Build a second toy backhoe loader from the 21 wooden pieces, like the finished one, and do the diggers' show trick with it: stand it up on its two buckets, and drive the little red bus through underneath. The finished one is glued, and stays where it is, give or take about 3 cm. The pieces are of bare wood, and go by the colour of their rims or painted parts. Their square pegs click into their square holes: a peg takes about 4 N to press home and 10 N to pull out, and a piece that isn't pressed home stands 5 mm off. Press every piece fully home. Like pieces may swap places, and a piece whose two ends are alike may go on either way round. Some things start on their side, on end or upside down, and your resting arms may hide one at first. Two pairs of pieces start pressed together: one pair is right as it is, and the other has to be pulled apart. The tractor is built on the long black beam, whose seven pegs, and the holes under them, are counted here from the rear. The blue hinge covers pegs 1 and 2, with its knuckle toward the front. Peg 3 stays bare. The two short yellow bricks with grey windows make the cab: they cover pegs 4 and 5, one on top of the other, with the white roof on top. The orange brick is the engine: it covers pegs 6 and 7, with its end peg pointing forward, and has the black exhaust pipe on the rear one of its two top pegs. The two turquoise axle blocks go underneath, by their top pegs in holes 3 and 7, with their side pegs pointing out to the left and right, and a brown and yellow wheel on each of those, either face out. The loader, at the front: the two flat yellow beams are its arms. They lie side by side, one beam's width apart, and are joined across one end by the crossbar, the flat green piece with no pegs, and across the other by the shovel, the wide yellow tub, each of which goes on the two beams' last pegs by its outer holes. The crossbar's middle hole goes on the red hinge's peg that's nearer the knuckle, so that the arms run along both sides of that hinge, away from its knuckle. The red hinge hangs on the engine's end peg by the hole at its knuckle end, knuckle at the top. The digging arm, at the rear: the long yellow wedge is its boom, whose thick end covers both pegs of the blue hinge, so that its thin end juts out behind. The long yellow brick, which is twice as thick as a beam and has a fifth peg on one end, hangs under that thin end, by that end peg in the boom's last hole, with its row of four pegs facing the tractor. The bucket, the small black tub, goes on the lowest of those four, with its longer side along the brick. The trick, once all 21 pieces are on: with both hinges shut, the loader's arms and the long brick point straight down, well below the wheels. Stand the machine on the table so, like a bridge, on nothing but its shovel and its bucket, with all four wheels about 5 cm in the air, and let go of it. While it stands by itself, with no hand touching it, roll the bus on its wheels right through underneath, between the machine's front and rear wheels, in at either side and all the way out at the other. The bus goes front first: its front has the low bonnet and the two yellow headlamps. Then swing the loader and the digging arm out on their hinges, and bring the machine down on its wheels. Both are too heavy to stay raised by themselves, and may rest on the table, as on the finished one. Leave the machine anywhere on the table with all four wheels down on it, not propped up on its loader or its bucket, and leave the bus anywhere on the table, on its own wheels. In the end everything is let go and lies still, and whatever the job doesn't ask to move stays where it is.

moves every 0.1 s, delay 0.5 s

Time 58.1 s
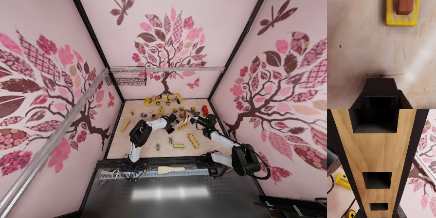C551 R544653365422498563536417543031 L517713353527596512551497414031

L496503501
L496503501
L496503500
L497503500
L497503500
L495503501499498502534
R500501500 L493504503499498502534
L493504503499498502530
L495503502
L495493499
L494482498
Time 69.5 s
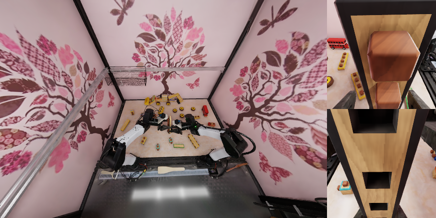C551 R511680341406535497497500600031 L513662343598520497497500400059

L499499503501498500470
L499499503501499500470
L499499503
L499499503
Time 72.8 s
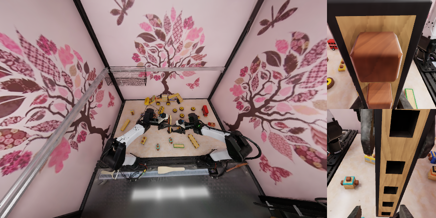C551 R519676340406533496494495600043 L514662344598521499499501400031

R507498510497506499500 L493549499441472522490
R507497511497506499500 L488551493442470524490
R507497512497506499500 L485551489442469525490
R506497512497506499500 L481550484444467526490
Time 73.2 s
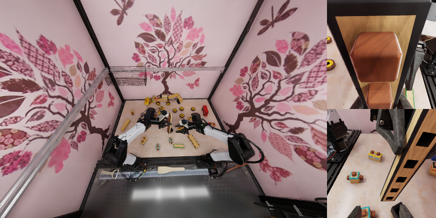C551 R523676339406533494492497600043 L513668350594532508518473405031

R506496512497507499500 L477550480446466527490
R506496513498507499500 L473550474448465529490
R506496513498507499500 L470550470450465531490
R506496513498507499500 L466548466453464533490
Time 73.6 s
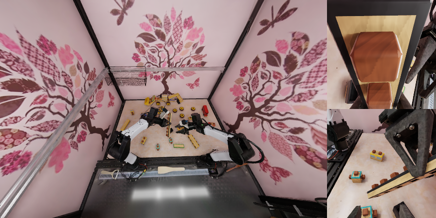C551 R523676338406534493492498600043 L512679353582555512550440437031

R506496513497507499500 L463547463456464535490
R506496513497507499500 L460544460460464536490
R505497512498506499500 L458542459463465537490
R505497511498506499500 L463537460469471532490
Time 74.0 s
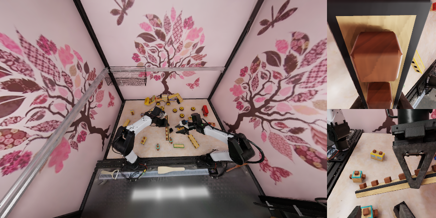C551 R524676338406534493491498600043 L507691352563577507578439486031

R505497511498506499500 L468533463474477528490
R505497511498506499500 L477527467480484520490
R504497511498506499500 L483523469484489514490
R504497511498505499500 L487517472487493510490
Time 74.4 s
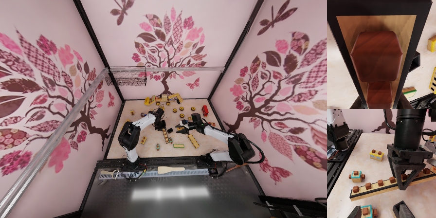C551 R524676338406534493492498600043 L499703348537593496589466530031

R503498510498505499500 L489516472487495508490
R503498509499504499500 L489516471487496507490
R502498509499504499500 L489516470487497507490
R502498509499504499500 L489515469487498507490
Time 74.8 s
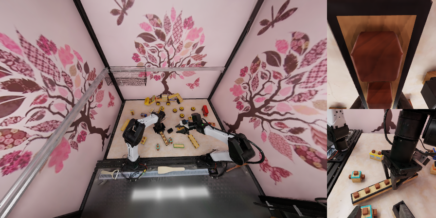C551 R524676339406534494493499600043 L495711346521597489587486548031

R502498508499504499500 L489515470487498507490
R502498508499504499500 L489513470487498506490
R502498508499504499500 L488511470487498506490
R502498508499504499500 L488510470487498506490
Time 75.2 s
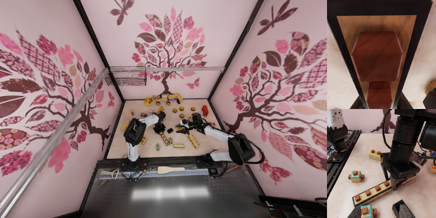C551 R524676339406534494494499600043 L495714346521597490585487550031

R502498508500504499500 L488510470487498506490
R502498508500504499500 L488510470487498506490
R502498507 L488510470487498506490
R501498506 L488510470487498506490
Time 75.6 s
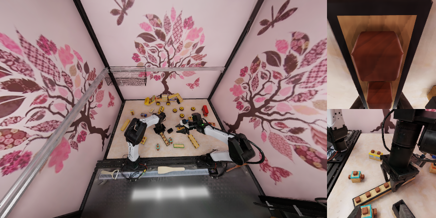C551 R524676339406534494494499600043 L495715346520597490586487550031

R501498505 L488509472488498506490
R501498505 L490506477490499506490
R501498504 L492503483493500505490
R501498504 L492503483493500505490
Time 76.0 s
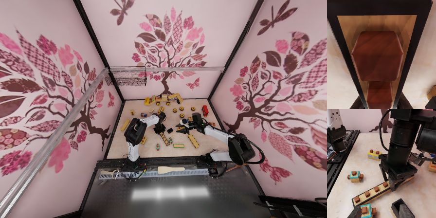C551 R525676340406534496496501600043 L495715346520597489585488551031

R501498504 L492503483493500505490
R501498504 L492503483493500505490
R501499504 L492503483493501505490
R501499504 L492503483493501505490
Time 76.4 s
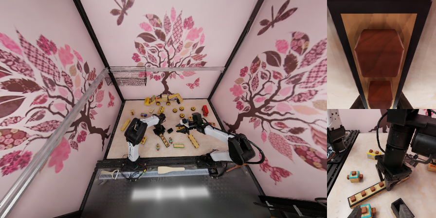C551 R525676340406534496496501600043 L495717343519597486584491553031

R501499505 L492503483493501505490
R501499504 L492503483493501505490
R501499504 L492503483493501505490
R501499504 L492503483493501504490
R501499504 L492503483493501504490
R501499504 L492503483493501505490
R500499504 L492503483493501505490
R500498503 L492503484493501504490
R500499502 L492503484493501504490
L492503484493501504490
L492503484493500504490
L492503484493500504490
L492503484493500504490
L492503484493501504490
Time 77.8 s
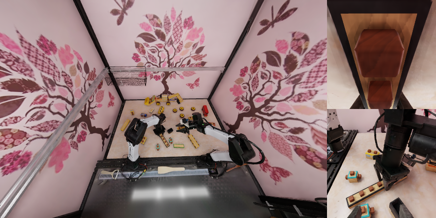C551 R525676341406535497497500600043 L495717343519597486584491553031

L492503484493501504490
L492503485494500504490
L492503485494500504514
L492503485494500504512
L492503485494500504511
L491503486494500504500
L490493488494500504500
L489483492495499504500
L490468498496500503500
L493455505
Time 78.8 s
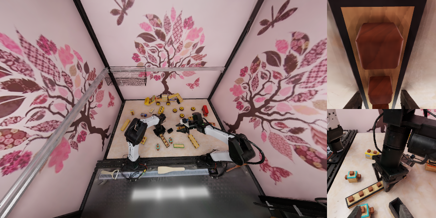C551 R525675341406535498498500600043 L495717342519597485585491553042

L494442515502499501500
L490437518504498502500
L482436532508493507500
L476440542511489513500
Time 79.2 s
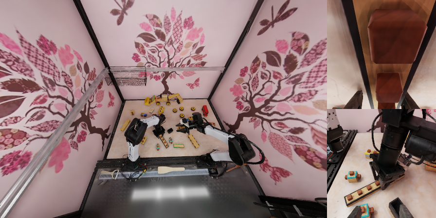C551 R525675341406535498498500600043 L492715338515596478585499553042

L469450551516484517500
L464464555518480520500
L458479555520476522500
L456485559523475522500
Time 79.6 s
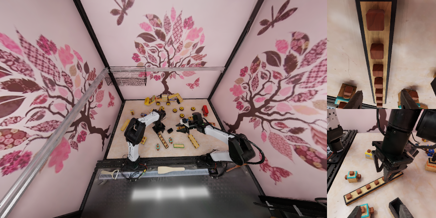C551 R525675341406535498498500600043 L492703343514597479584500554042

L455489562525474522500
L454491566527473522500
L453496569528473523500
L451499569528473524500
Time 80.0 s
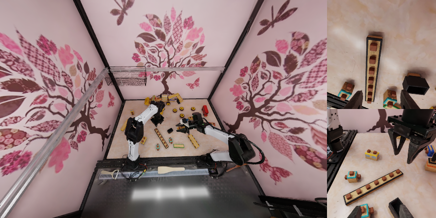C551 R525675341406535498498500600043 L486689360500600498574502567042

L449504566526473526500
L447507564525474526500
L447511557520477526500
L448512550516479526500
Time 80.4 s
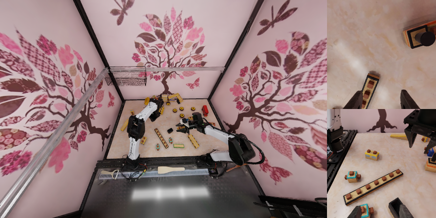C551 R525675341406535498498500600043 L474691375476596512556503583042

L457508539512484522500
L463504527509488519500
L472498514506492514500
L478494510506495510500
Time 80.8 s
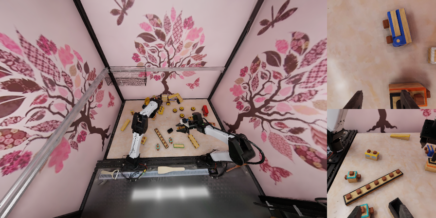C551 R525675341406535498498500600043 L461701392450585518535501594042

L483489508505497507500
L486489507505498505500
L487489506504498504500
L488490506504499504500
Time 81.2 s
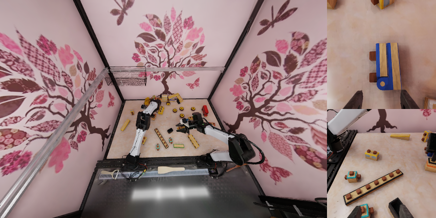C551 R525675341406535498498500600043 L453709401435575515523501597042

L489490506504499504500
L489490506504499504500
L489490506503499503500
L490490506503499503500
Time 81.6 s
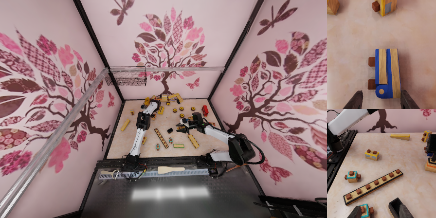C551 R525675341406535498498500600043 L451710402432572515521500598042

L490490506503499503500
L490490506503499503500
L490490506503499503500
L490490506503499503500
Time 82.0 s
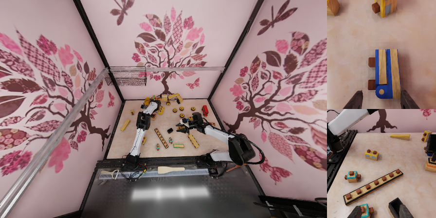C551 R525675341406535498498500600043 L450710402431571515521500598042

L491491505503499503500
L493492504503499502500
L497495502
L500496501
L500496501
L500496501
L500496501
L500497501
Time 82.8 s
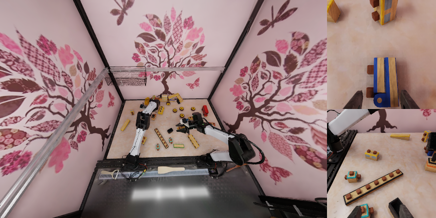C551 R525675341406535498498500600043 L448708403430570515519498598042

L501497501
L501497501
L501497501
L501497501
L501497501
L496498502501500500537
L492500504502499500537
L484506505502499500521
L477512505501498501500
L479513505
L485506508503501500500
L492504507503502500500
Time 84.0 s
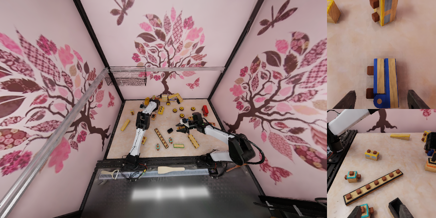C551 R525675341406535498498500600043 L447708403430569515519498598069

L497502506503502500500
L500494507504502499500
L500492506504502499500
L499492503
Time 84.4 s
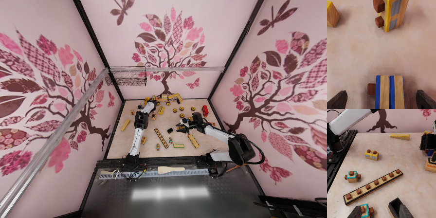C551 R525675341406535498498500600043 L440713403428569512516499599080

L500491503
L500488504503501499500
L501487504503501499500
L501487503503501499500
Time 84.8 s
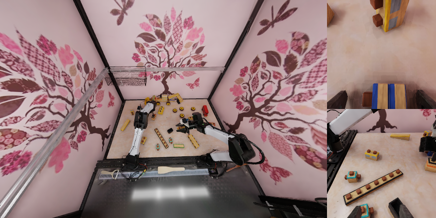C551 R525675341406535498498500600043 L439716404428569513516499599080

L501487503503501499500
L501487503503501499500
L501487504503501499500
L501487504503501499500
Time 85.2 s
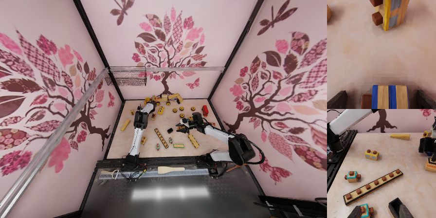C551 R525675341406535498498500600043 L439717404428568513517499599080

L501487503503501499500
L501487503503501499500
L501487503503501499500
L501487503
L501487503
L501489503
L501492502
L501494502
L501494502
L501494502
L501494502
L501494502
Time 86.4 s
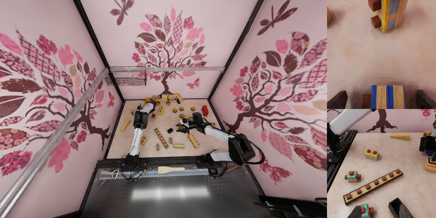C551 R525675341406535498498500600043 L439716404428568514517498598080

L501494502
L501494501
L501497501
L500499500
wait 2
L500502499
hold
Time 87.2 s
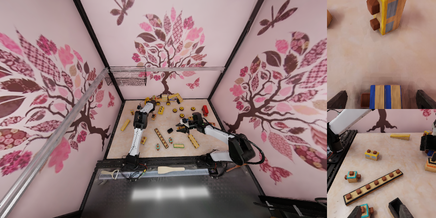C551 R525675341406535498498500600043 L439714405429569515518496598080

L500502499
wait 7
L500500500500500500460
L500500500500500500460
L500500500500500500460
L500500500500500500460
L500500500500500500460
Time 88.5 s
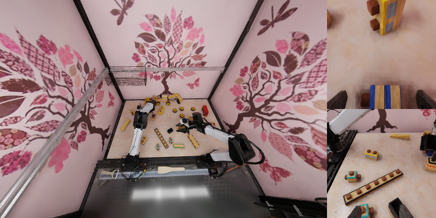C551 R525675341406535498498500600043 L439714405429569515518496598080

L500501500500500500460
hold
hold
hold
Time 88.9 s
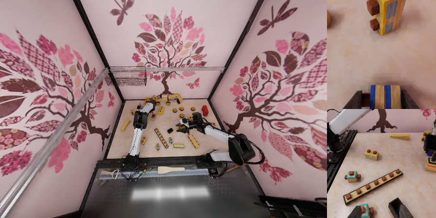C551 R525675341406535498498500600043 L439714405429569515518496598042

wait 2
R497497499505500498540 L500490500
R495494499510501496540 L500479499
R493488499520502491525 L502464499
R491482499529504487500 L505450499
R492479501540507483500 L512442497503501495490
R495482505547510479500 L519442491504502491490
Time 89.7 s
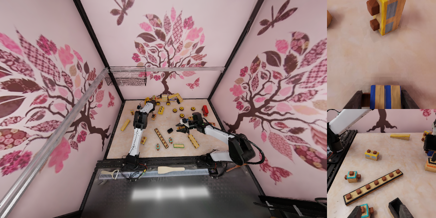C551 R525675341406535498498500600061 L439714405429569515518496598042

R502487510551514476500 L533447485507503481490
R508490515554517475500 L549450484511504473490
R517493518555521475500 L564457483510506467490
R524497518556524476500 L572465483507507463490
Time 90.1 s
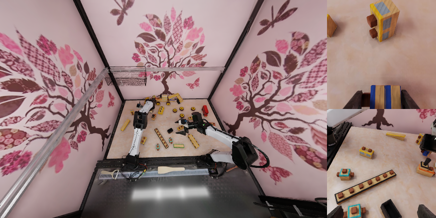C551 R522671340410542509499476597085 L439703406429569517518494598042

R533501516554527476500 L575477483505509460490
R539497515554530478500 L576483482504510459490
R544494513549532482500 L578483479501511458490
R548493512545533486500 L582479480500512457490
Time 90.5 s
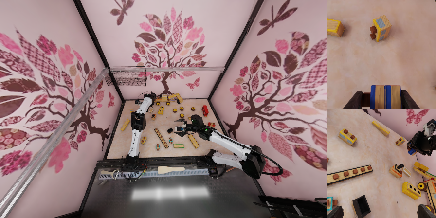C551 R519667338420546540497431572085 L448684402444578527519480596042

R538497517534528492500 L585481479496514457490
R527500521525523497500 L585486475493515458490
R513497520516516502500 L585488469487515459490
R506494515511509505500 L584488465483515461490
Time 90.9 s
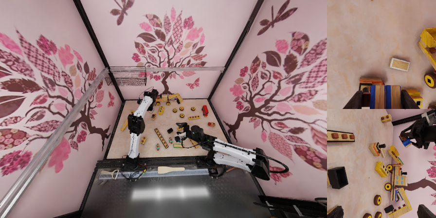C551 R526675338440535572485407533085 L467676395476591534518470594042

R504486508509506508500 L583487461481516461490
R505485505507504507500 L582488457480516461490
R505490502505503505500 L578497452474515464490
R506494501504503503500 L575501448469515467490
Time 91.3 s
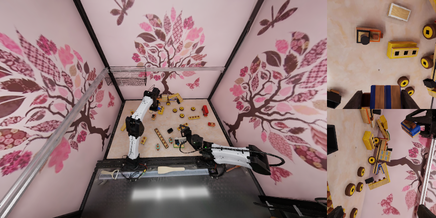C551 R533683343459522589476404512085 L487671388513594530518467593042

R506496501503503502500 L569503447470515467490
R506498501502503502500 L563511446469514468490
R506499500502502501500 L549522458475511473490
R506500500502502501500 L539518472484507476490
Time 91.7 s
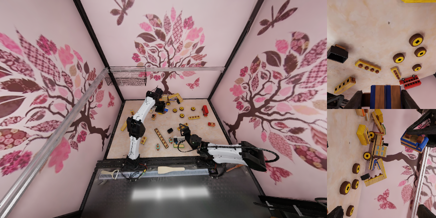C551 R533680345461515591480402508085 L504668379542589515521474594042

R506499500502502501500 L529507487493504480490
R506499500502502501500 L523499495498502484490
R506499500502502502500 L520491498500502486490
R506499500502502502500 L517490497499502488490
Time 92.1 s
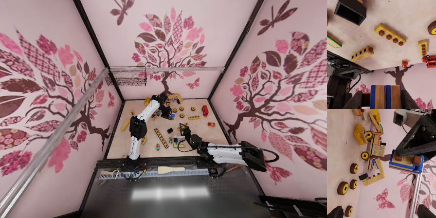C551 R533679345461514591481402507085 L521676362564575481530498595042

R506499500502502502500 L515491495498502490490
R505499500502502502500 L514493493497502491490
R505499500502502501500 L513493493497502492490
R505499501 L513493493496502492490
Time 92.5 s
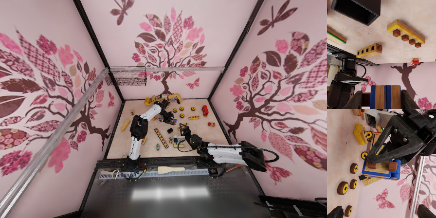C551 R533679345461514591481402507085 L525683360569569477532499595042

R504499501 L513490493496502492490
R504499501 L512490493496502492490
R504499500 L512490492496502492490
R504500500 L512489492495502493490
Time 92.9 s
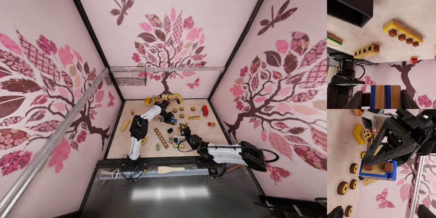C551 R533679345461513591482402506085 L526685360571567479532497595042

R504500500 L512488492495502493490
R504499500 L512487492496502492490
R504500500 L511487493496501492490
R504500500 L511487493496501493490
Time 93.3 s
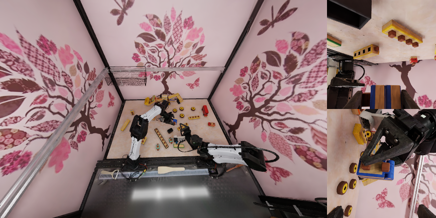C551 R533679345461513591482402506085 L526685360571567479532496595042

R504500500 L511487492496502493490
R504500500 L512487493496502493490
R504500500 L512487493496502493490
R503499500 L511487493496502493490
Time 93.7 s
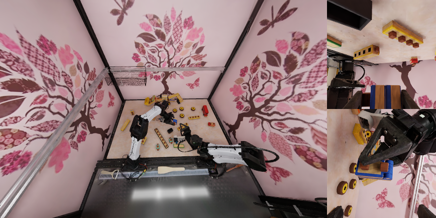C551 R533679345461513591482402506085 L526686360571567479532496595042

R502498500 L511487493496502493490
L511487493496502493490
L511487493496502493490
L511487493496502493490
